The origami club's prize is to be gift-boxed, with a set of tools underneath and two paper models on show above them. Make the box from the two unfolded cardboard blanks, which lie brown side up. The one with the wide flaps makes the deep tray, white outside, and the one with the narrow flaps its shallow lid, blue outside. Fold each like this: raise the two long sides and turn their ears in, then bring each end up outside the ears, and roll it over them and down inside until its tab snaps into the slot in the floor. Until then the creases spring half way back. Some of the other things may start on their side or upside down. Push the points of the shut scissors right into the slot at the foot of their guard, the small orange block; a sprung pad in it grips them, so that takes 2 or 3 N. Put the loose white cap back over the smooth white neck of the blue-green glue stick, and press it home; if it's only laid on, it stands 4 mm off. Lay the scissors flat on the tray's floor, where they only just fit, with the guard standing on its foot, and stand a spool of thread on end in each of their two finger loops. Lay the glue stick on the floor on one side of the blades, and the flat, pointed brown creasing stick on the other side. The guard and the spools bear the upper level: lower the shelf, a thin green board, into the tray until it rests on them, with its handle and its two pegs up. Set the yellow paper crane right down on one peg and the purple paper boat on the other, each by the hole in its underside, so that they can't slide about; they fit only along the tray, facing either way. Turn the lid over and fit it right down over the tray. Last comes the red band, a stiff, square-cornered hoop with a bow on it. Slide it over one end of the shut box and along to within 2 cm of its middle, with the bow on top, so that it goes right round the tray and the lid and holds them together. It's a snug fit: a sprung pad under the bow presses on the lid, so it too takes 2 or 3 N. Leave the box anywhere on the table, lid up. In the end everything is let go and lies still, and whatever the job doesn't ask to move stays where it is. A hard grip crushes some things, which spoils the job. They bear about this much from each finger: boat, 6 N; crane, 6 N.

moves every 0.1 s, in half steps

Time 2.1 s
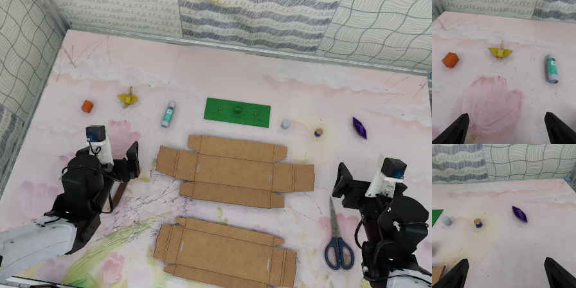C569 R590669299509540591599506488088 L443677316506549587600495496088

R498484498496490499494 L503478495499514506494
R498466498493478497494 L506456489498530512494
R470458476489460494488 L531452449497548521488
R439454457486444490488 L551458411498560527488
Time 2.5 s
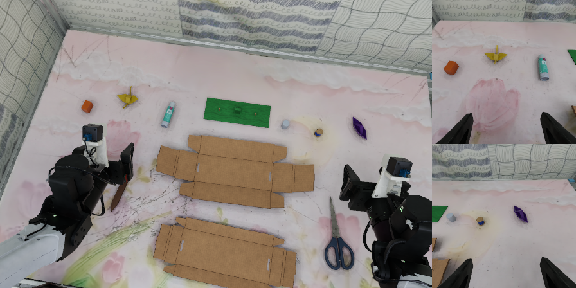C569 R589665297501543590600504497075 L444670313514548586599500484076

R400482426478430489488 L570488376493572533488
R385508408472424488488 L577518355486578539488
R382524401466418489488 L573528353482582543488
R383532394464414489488 L569530354483584545488
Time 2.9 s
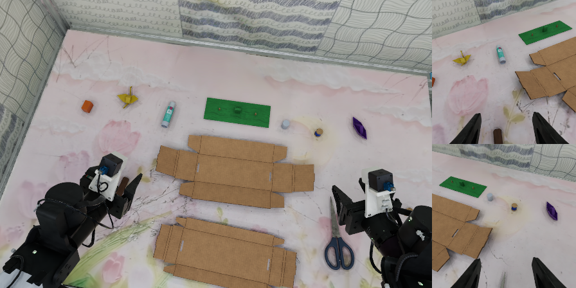C569 R575664285475553581595499530057 L456665294537551577585514449058

R383528394462410490488 L565532353481586545488
R383516394466408489488 L562536349481588547488
R385510392468408491488 L560528349481588547488
R388510386468408491488 L559512354487588545488
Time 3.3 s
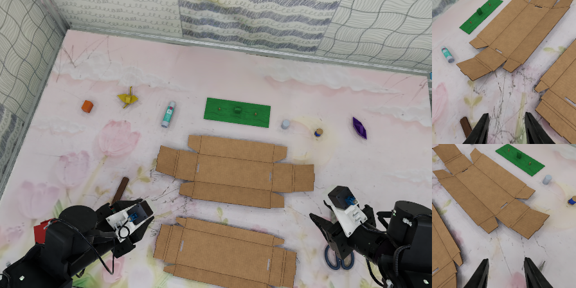C569 R559666272450568554574502567038 L468669272555566552549524417040

R393512383466410491490 L556502360490586542488
R397510382467410493494 L550500363492584542493
R411506392469420495500 L537500383494570539500
R425502404473432496500 L528498403497558535500
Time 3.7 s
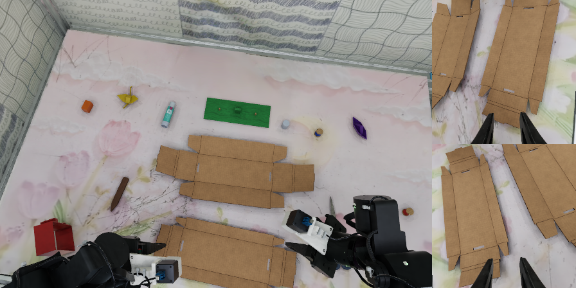C569 R544669257439577518539510591030 L478668250559578521502525403031

R446498423477448497500 L514498433498542527500
R460494439482460501500 L509494454501530518500
R478492461488476502500 L505492479501516510500
R486490474492486503500 L503488491503508506500
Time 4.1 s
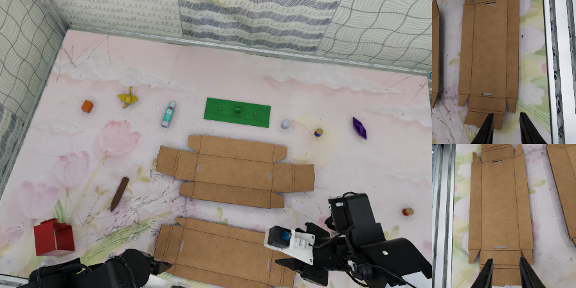C569 R539670250439579501522516596030 L480670242552585511484522404031

R491488481495492505500 L502486500
R492486487495494505500 L502484502
R492486489495496505500 L503484504
R490486489495496505500 L503484504
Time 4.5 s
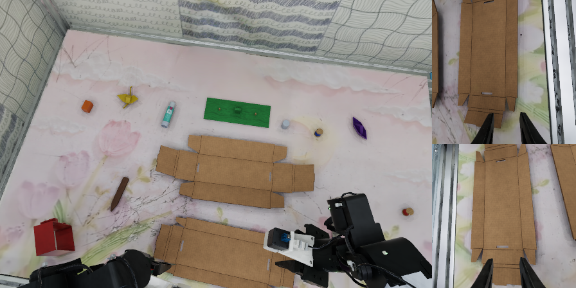C569 R538669249439579500521517596030 L480670242551585511483522404031

R493488491497496505500 L502488502
R495492493497498505500 L502494502
R497496494
hold
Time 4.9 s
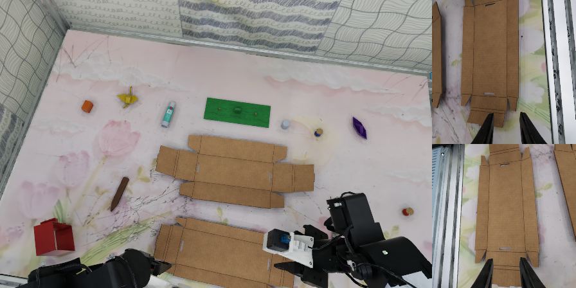C569 R537668248438578498519518596030 L480669243552585511482523404031

hold
hold
hold
R473508508500500502494 L519510493509502495500
R444516515499500504494 L538520486517502489500
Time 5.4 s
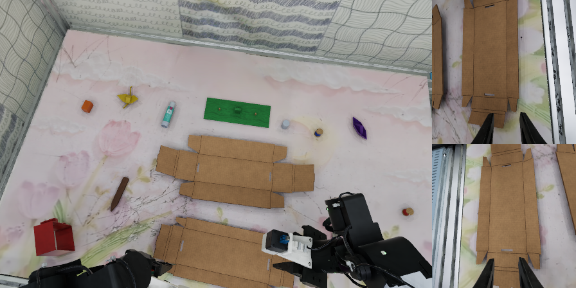C569 R535668248437578496517519597026 L482668241553584512480526406031

R424524520497502507488 L550528484520502485500
R420528530497508507488 L553538492522496483500
R417526539497512509489 L559534499523492478500
R417524539499512508492 L562526499525492476500
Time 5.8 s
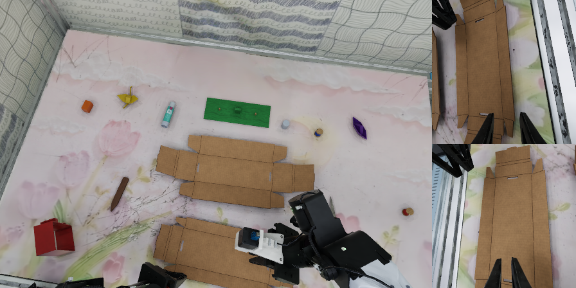C569 R523673249436576491515524596008 L489675237556581517474537411031

R416522543500514510494 L557522503522490474500
R412516548501514510495 L554516508518490473500
R412516550503514510500 L546516511516490475500
R412522548503512510500 L534522513511490480500
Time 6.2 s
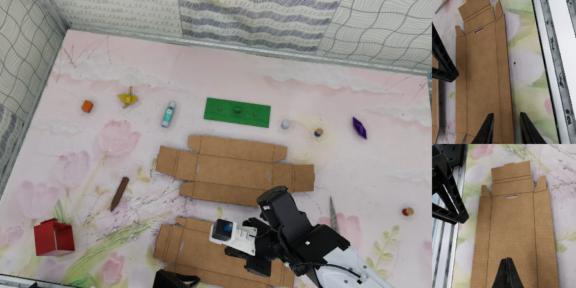C569 R510677251433573489515528595000 L495680236561575525477547415031

R420526545503512510500 L524524515506492483500
R435524540505512507500 L514522514502492486500
R459528537507512505504 L510524513502494488500
R477530532509510505500 L506526513502496490500
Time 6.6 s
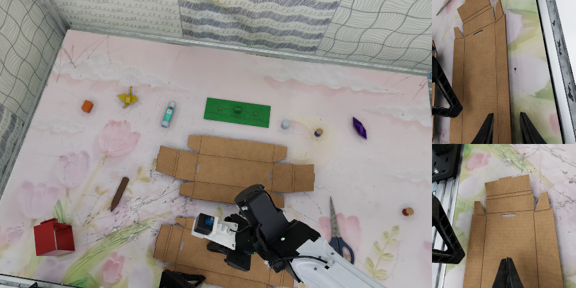C569 R502681253431571489516530594000 L498684236563573526479549415031

R486536528509510503500 L502528514501496492500
R493530521508508501500 L502518512501496492500
R498530514506506499500 L503506508501498492500
R500530512506506497500 L501500506501498492500
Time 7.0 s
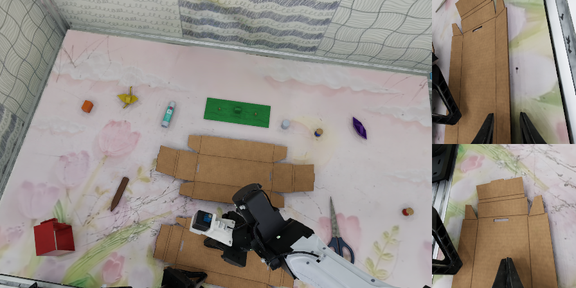C569 R500685256429570491516528594000 L499687238564571528481550415031

R501534510506506497500 L497504505
R503536508503506495500 L492508503
R503536508503506495500 L490510503
R503534508503506495500 L490508503
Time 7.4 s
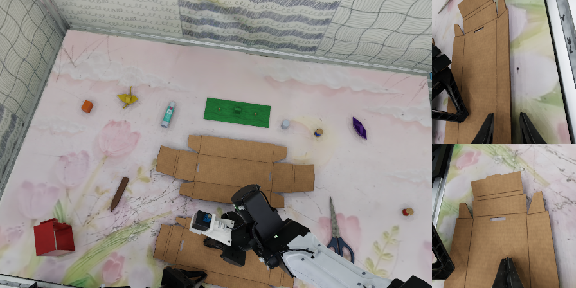C569 R499688256429570491516529594000 L498687238565570528482550416031

R503532508506506497500 L496504503
R505526507506506497500
R505524505503506495500
R507524505501506494500
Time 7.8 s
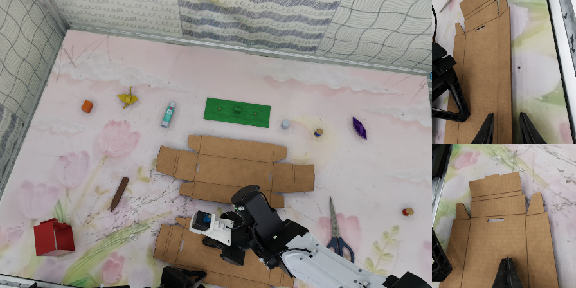C569 R499688257428569492516528595000 L498687238566570529483551415031

R509524503501506494500
R509524503501506494500
R509524503501506494500
R509522503501506494500
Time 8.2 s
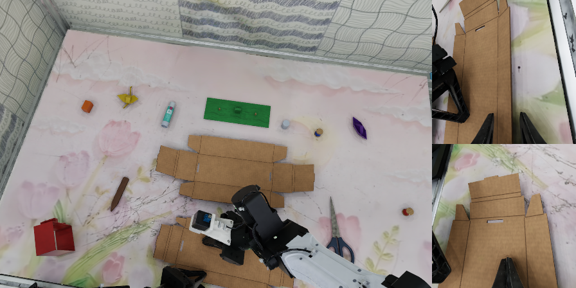C569 R499688257427568493516527595000 L498687238566570529483551415031

R510522500501504492500
R510522500499504492500
R510522499499504492500
R512522498499504492500
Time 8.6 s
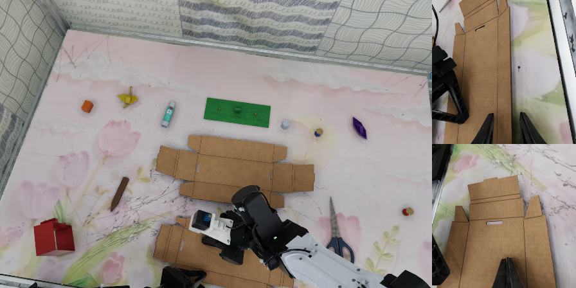C569 R498688257426567494516527595000 L498687238566570529483551415031

R512522498499504490500
R514522496499502490500
R514522496499502490500
R514522496499502490500 L501500510
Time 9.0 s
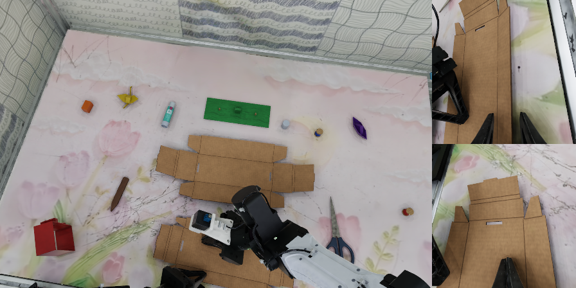C569 R498688257426567494516527595000 L498687239566570529483551415031

R514522496497504490500 L503500520
R514522496497504490500 L504492526
R514522496497502490500 L509484521
R514522496498502488500 L510484511498504500500
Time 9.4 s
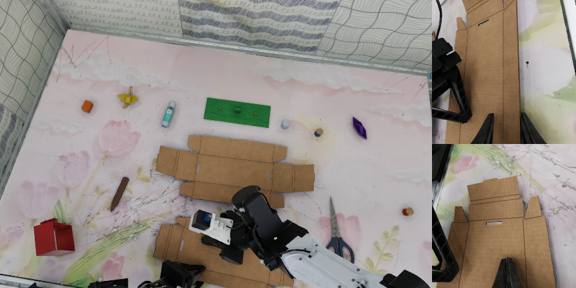C569 R498688258426567494516526595000 L498688242565571528483549415031

R514522496496502488500 L510480515492502501500
R513522494496502488500 L511478519488502502500
R515522494496502488500 L513474522486500502500
R515522492494502489500 L515474516492500499500
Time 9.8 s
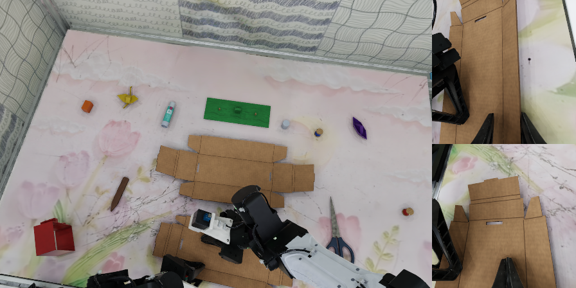C569 R498688258426567495517525595000 L497688243562575521481541411031

R515522490494502489500 L517474518490500498500
R517522489492502489500 L517474522485500496500
R517522489492502489500 L520476525479500497500
R516522487492502489500 L520476523486500498500
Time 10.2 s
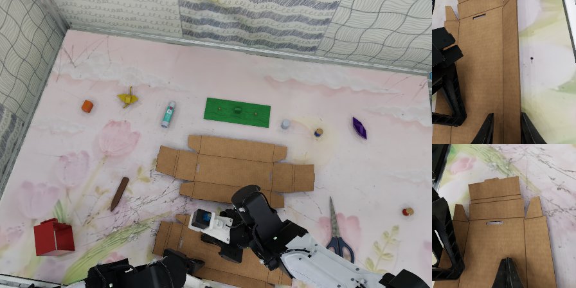C569 R498688259426567496517524596000 L497688244561579512480530407031

R516522485492500489500 L521476519495500497500
R516520485492500489500 L521476517503498493500
R514520486492500489500 L521476517505498493500
R514520486492502489500 L521476517505498493500
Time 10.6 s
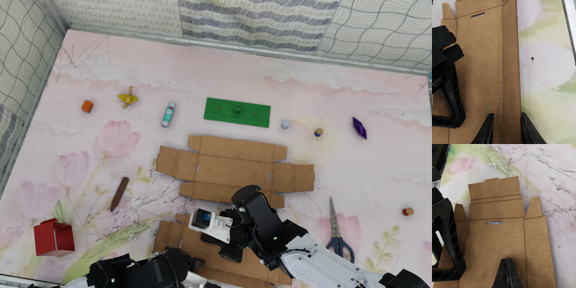C569 R498688259426567497517524596000 L497688244560580510479527406031

R514520486492502489500 L521476517505498493500
R514520486492500489500 L519476515505498493500
R514520486492500489500 L518480513505498493500
R514520486492500489500 L514484510505498493500
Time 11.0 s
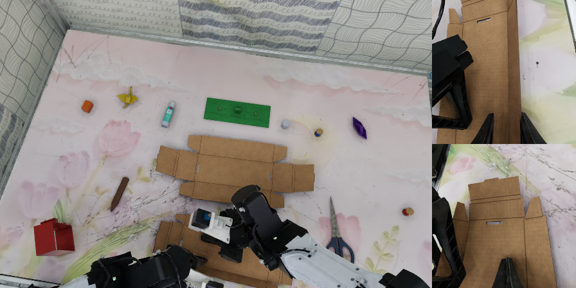C569 R498688259426567497517524596000 L499686245560579511480528406031

R514520486492500489500 L509490507503498495500
R514520486492502489500 L507492505
R514520486492502489500 L505494505
R514520488492500489500 L505494503
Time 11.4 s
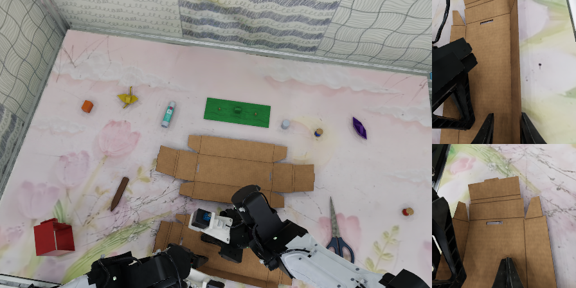C569 R498688259426567497517524596000 L499686246561578512480529406031

R514520486492500489500 L504494501
R514520486492500489500 L502496502
R514520486492502489500
R514520486492502489500 L502496500
R514520486492500489500
R514520486492500489500
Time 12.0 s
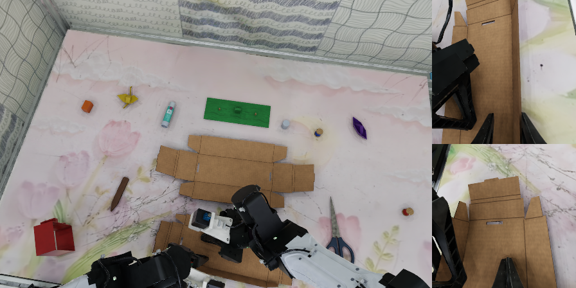C569 R498688259426567497517524596000 L499685246561578512481530407031

R514520486492500489500 L500500490498500498494
R514520486492500489500 L497502480496500499494
R514520488492502489500 L496506472494500499488
R514520486492502489500 L491512465492500501488
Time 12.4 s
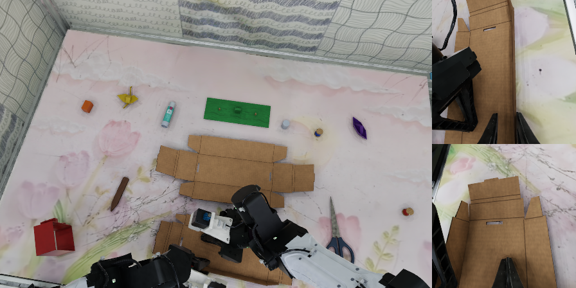C569 R498688259426567497517524596000 L500684245563577512481531407019

R513490490492500489500 L486518472490500503488
R511460494492500489500 L483520478493498505491
R510444497493500491500 L479522483493498507493
R536436495495500493500 L477526483493500509495
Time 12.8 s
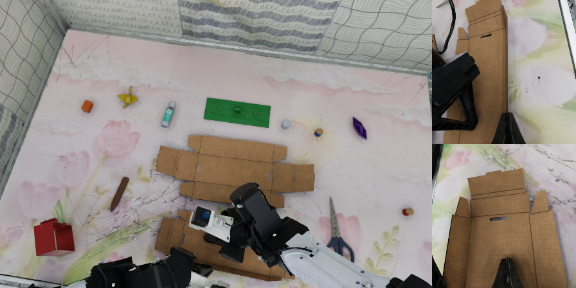C569 R500688258431573494521527594000 L502682245566574514484532407003

R556430496 L471532482492502513500
R551430500503496506500 L470536478490502514500
R561434501505494507500 L468536478490502516500
R563444490503490508500 L473532480490502514504
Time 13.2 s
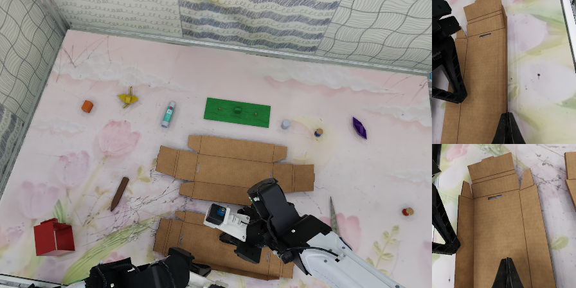C569 R511683259436576495525527593000 L501683244565575514484531406002

R565448486503488510500 L479524483492502511500
R541448488504488514500 L484520486493504509500
R528448486506486515500 L484520486495504509500
R522448487506488515500 L484518486495504509500
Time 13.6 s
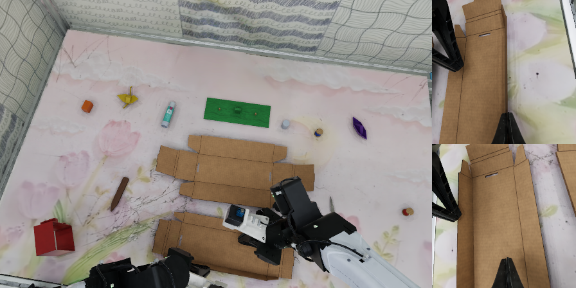C569 R520682257438578493525528593000 L501684244565575514484531406002

R523448490506490515500 L484518486495504509500
R517448493507490517500 L486518488495504509500
R509450495507490517500 L486516490495502507500
R505450495507492517500 L488516490495502507500
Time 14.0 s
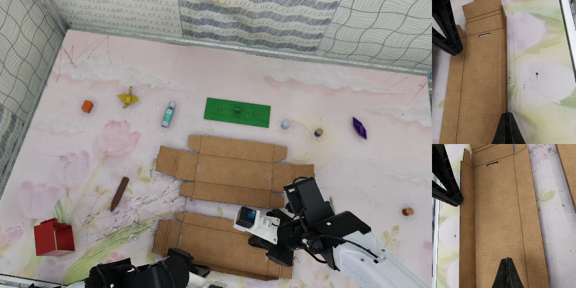C569 R526681256439579491524528593000 L501684244565575514484531406002

R502450498507492519500 L488516490495502507500
R502450500509494519500 L488516490495502507500
R502450500509494519500 L488514490495502507500
R498450500509494519500 L488514490495502507500
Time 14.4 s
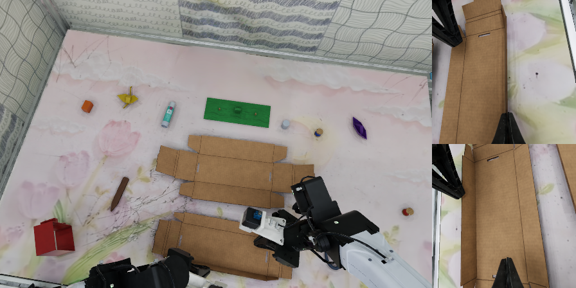C569 R529680256439579491523528593000 L501684244565575514484531406002

R492452501509494519500 L488514490495502507500
R488454502507494519500 L488514490495502507500
R484454502507494519500 L488514490495502507500
R484454504509496519500 L488514490495502507500
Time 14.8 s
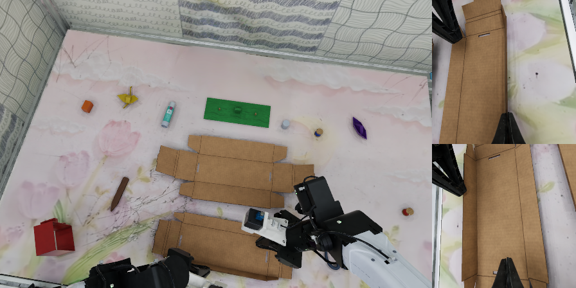C569 R530680255439579491522528593000 L501684244565575514484531406002

R483454507509496519500 L488514490495502507500
R483454509509496519500 L488514490495502507500
R483460507509496517500 L489514492495502507500
R487470506506498513500 L489514492495502507500
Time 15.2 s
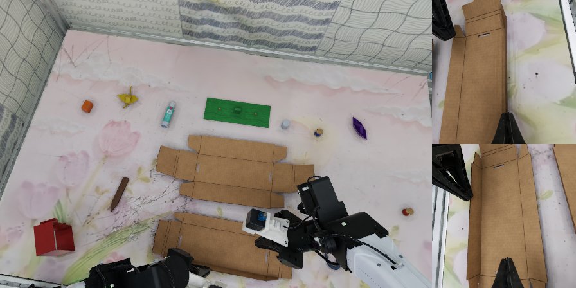C569 R528676255436576492520527594000 L501684244565575514484531406002

R489480506503498510500 L488514490495502507500
R495488505 L488514490495502507500
R497496505 L489514492495502507500
L489514492495502507500
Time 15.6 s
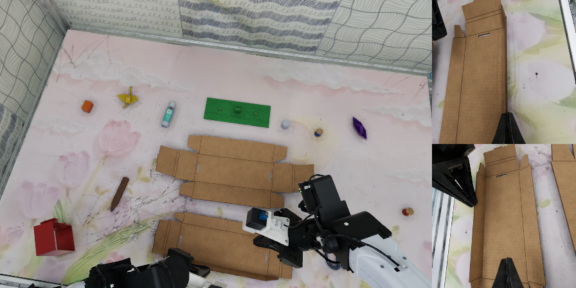C569 R527674256433574492518527595000 L501684244565575514484531406002

L488514490497502507500
L489514492497502507500
L489514492495502507500
L489514492495502507500
L489514492497502507500
L489514492497502507500
L489514492495502507500
L489514492497502507500
L489514492497502507500
R505506503488498500540 L489514492493502507500
R509508507476494502540 L489514492491502507500
R509506505478494503540 L489514492491502507500
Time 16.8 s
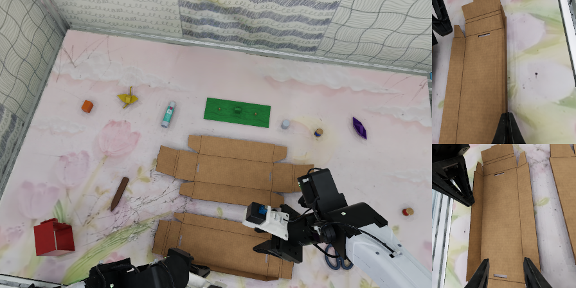C569 R528675259433574488518531593044 L501684244565575513484530406002

R510504497473492506540 L493510491479500511500
R510500486469490507539 L495506493468498513500
R506500489471492506520 L497508492470498513500
R506498483481494505505 L499504492461496512500
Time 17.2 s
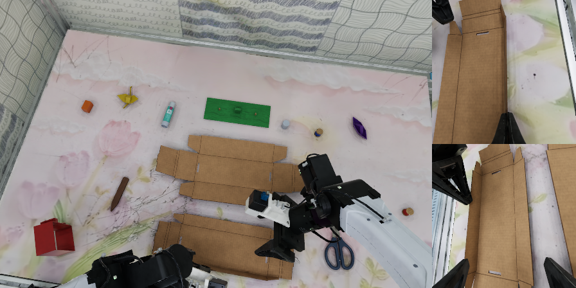C569 R529677261433571479515541590087 L501684244563578505484519403002

R502492475486496504500 L501500494455494513500
R501492480490498503500 L501500494463494512500
R500494486492498503500 L501502492477496508500
R500494488494498503500 L499502494488498504500
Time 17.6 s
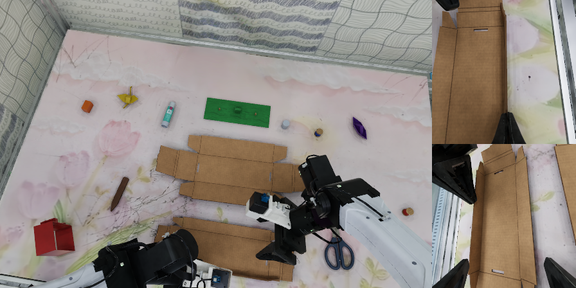C569 R529676259432570476513544589087 L501684243560580494485504401002

R501496492 L498502498494498503500
R499496496
hold
L501502504
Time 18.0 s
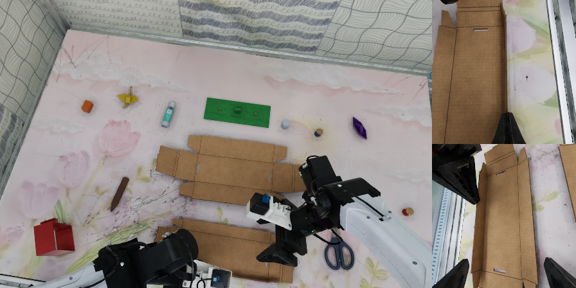C569 R529675258432568474512546588087 L501684242559580492485501401002

L501502504
L501502504
L499502506
L499502506
L499502506
L499502506
L499502504
R498518498 L501502504498500502500
R496536499500502500500 L501504504492500503500
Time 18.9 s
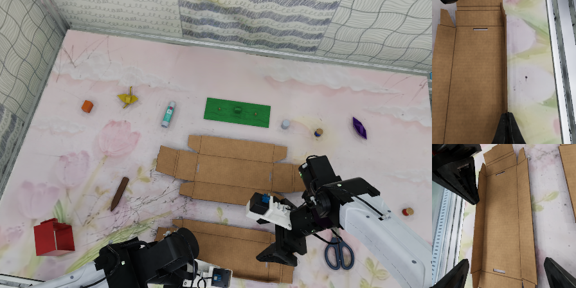C569 R529676258432568474512546588087 L501684242559580491485499401002

R493550497 L501504504488500502500
R493558493 L500504502488500502500
R495540495 L500504502490500501500
R493522495 L498506502490502501500
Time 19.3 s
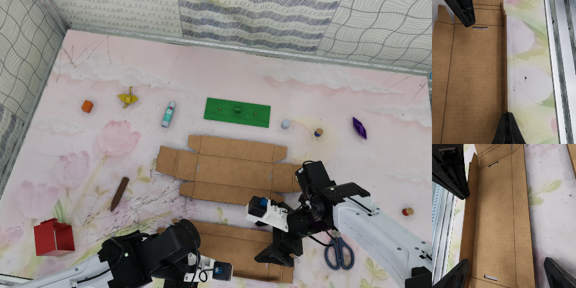C569 R529683258432568474513546588087 L501684243558580485486492401002

R493510493 L498506502488502502500
R494506489 L498506502488502502500
R495504479 L498506502488502504500
R494502471 L498506502488502504500
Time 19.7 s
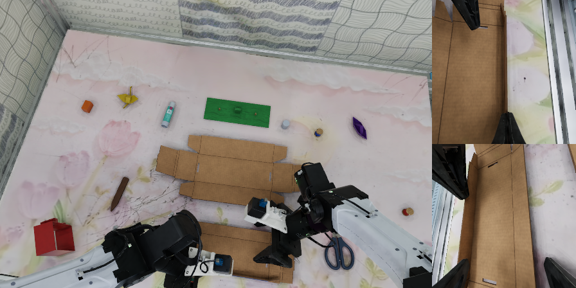C569 R529684257431568475513546588087 L501684243558579478486483402002

R495496466 L499506504488502504500
R495488466 L499506506488502504500
R496484470510502497500 L499506506492502503500
R496482470521502495500 L498506510
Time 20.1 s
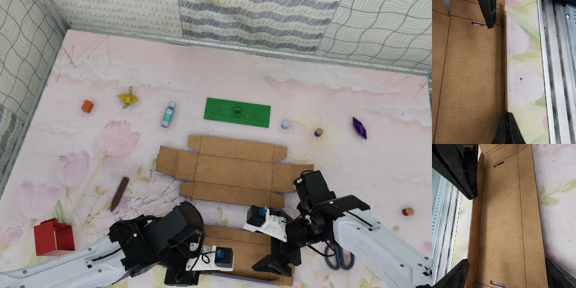C569 R528682252431568476513544589087 L501684242556577470486472405002

R496488470525502494500 L498504514
R496496476523502492500 L501504522510500500500
R497506482519502493500 L504504526514500500500
R499508482517504493500 L507504531516498500500
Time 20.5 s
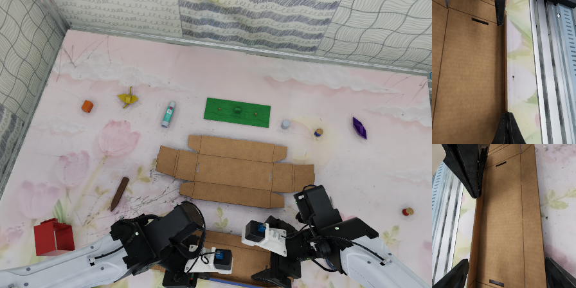C569 R527681248432571484513534593087 L500684240555576465485468407002

R499508482517502493500 L507504533518498499500
R499506480517502493500 L510504537520496499500
R500506484513502494500 L510502539522496497500
R500504488508504497500 L512502541522496497500
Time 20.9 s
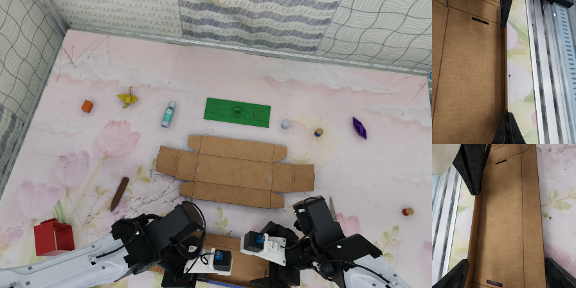C569 R527681247433573489513526596087 L500684239554575462484465408002

R501504492 L513502543524496496500
R501504492 L513502543524496496500
R503504491 L513502543524496496500
R502504490 L512502541522496497500
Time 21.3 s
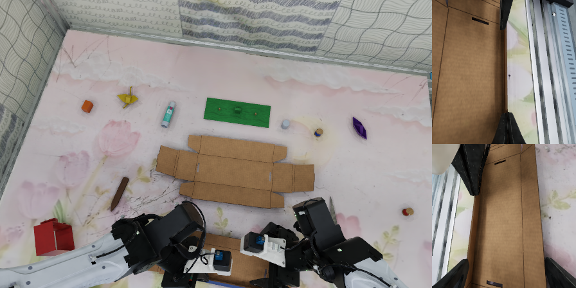C569 R527682246433573491515525596087 L500684239554575462483465408002

R501504492 L510502539522496499500
R501504494 L510502539522494499500
R501504494 L510502539520494499500
R501502494 L510502539520494499500
